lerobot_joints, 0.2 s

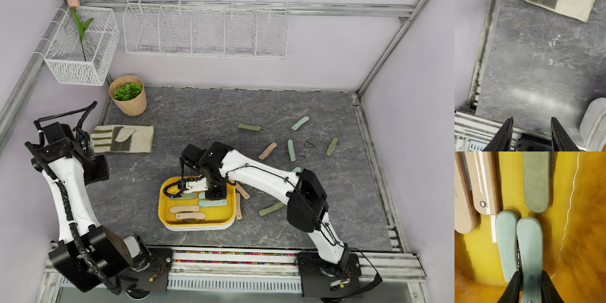R joints 61 126 113 -78 0 -33, 203 70 105, -2 1 -100, 100 7 -2, 23. L joints 32 73 69 -73 3 13, 215 427 192, 23 8 -97, 31 -95 0, 40. Camera -96 43 936, 48 -1 -88, 2 -100 2
{"right_j1.pos": 60.9, "right_j2.pos": 125.8, "right_j3.pos": 112.8, "right_j4.pos": -77.6, "right_j5.pos": -0.3, "right_j6.pos": -33.2, "right_grip.pos": 24, "left_j1.pos": 32.3, "left_j2.pos": 72.6, "left_j3.pos": 69.5, "left_j4.pos": -72.7, "left_j5.pos": 3.4, "left_j6.pos": 13.4, "left_grip.pos": 43}

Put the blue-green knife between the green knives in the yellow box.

{"right_j1.pos": 60.8, "right_j2.pos": 126.4, "right_j3.pos": 113.5, "right_j4.pos": -78.6, "right_j5.pos": 0.8, "right_j6.pos": -32.3, "right_grip.pos": 5, "left_j1.pos": 32.3, "left_j2.pos": 72.6, "left_j3.pos": 69.5, "left_j4.pos": -72.7, "left_j5.pos": 3.4, "left_j6.pos": 13.4, "left_grip.pos": 42}
